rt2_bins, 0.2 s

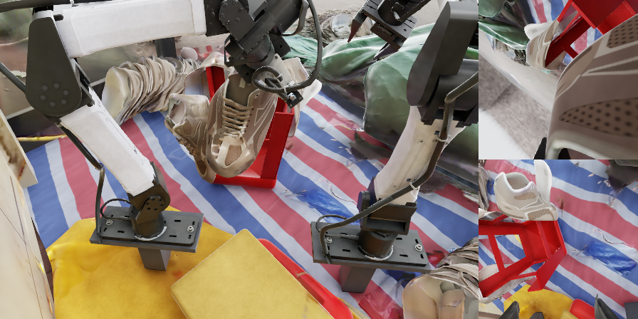R 301 -199 452, 42 25 -87, -33 -85 -40, 60. L 237 8 430, 78 -14 -60, -32 74 -59, 6. Camera -415 0 734, 75 7 -66, 10 -100 0

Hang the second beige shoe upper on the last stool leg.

0 128 128 128 128 128 128 87 125 118 120 131 122 123 255
